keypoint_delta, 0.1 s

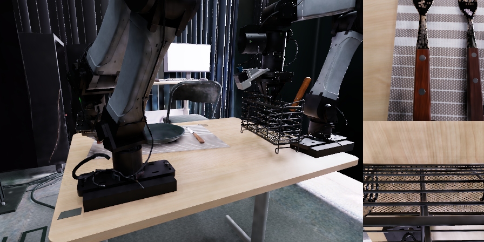R 267 92 623, 3 100 1, -20 -1 98, 1. L -252 203 612, -20 77 61, 96 3 28, 14. Camera 249, 0 24 97, 100 0 0

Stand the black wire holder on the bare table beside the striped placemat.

R504510483499499503495500493 L500500500486500496513500504
